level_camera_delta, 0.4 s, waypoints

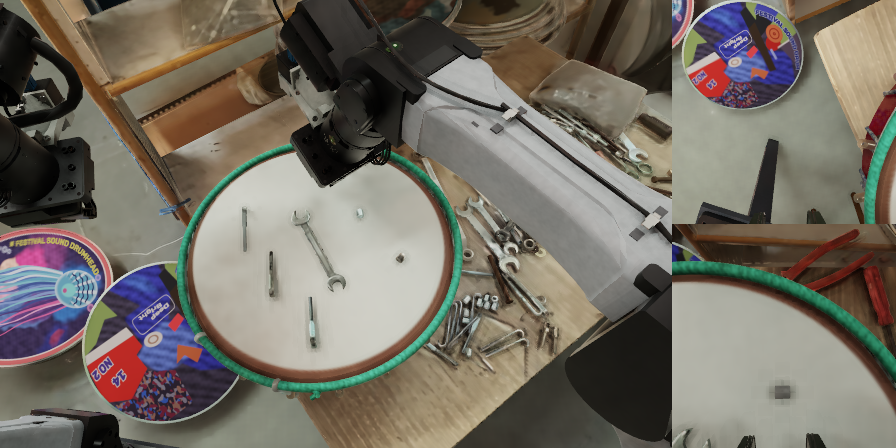R -47 444 384, -31 86 42, 81 0 59, 24. L -316 404 294, -5 97 23, 98 1 18, 21. Camera 655, -7 84 54, 100 8 0

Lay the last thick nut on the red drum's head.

R521469474503500503498 L499500500500500500499
